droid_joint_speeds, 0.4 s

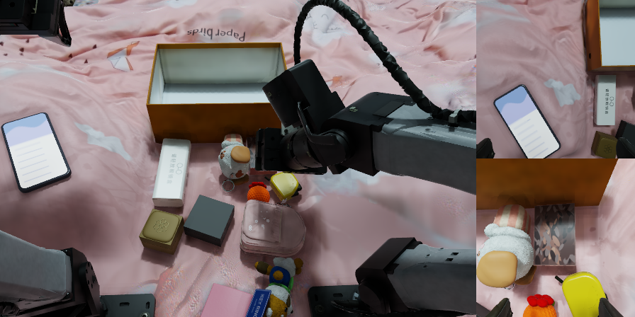R joints 36 60 34 -30 11 34, 236 -87 222, 55 16 -82, 3 -98 -17, 68. L joints 13 77 98 -85 7 12, 271 258 431, 46 -2 -89, -2 -100 1, 93. Camera -130 11 677, 62 -5 -78, -5 -100 2

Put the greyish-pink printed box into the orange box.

[-0.15, 0.36, -0.11, 0.52, -0.09, -0.14, 0.28, 0.00, 0.00, 0.00, 0.00, 0.00, 0.00, 0.00]
